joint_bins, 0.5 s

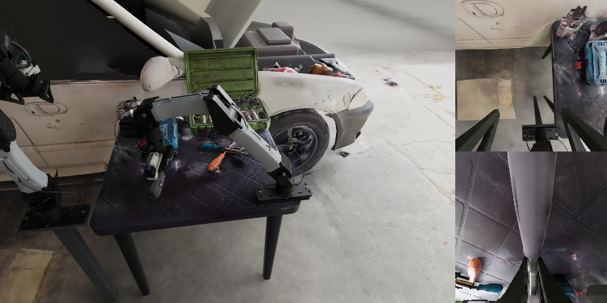R joints 74 136 122 -79 -2 -95, 122 40 75, -5 -4 -100, 20 98 -5, 15. L joints 12 78 98 -85 6 12, 273 431 309, 43 -1 -90, -2 -100 0, 92. Camera -593 -101 730, 76 -11 -64, -14 -99 0

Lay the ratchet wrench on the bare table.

132 138 114 150 129 108 0 128 128 128 128 128 128 255
